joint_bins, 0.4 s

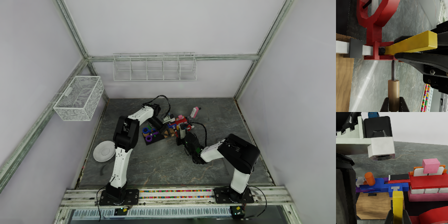R joints 46 106 35 53 21 10, 361 -26 96, 88 38 -29, 38 -92 -6, 9. L joints -22 131 104 -70 49 33, 337 36 84, -36 -68 -64, -62 -34 71, 12. Camera -114 58 871, 64 -2 -77, -2 -100 1

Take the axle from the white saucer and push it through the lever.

128 128 128 128 128 128 0 132 123 119 128 129 134 2
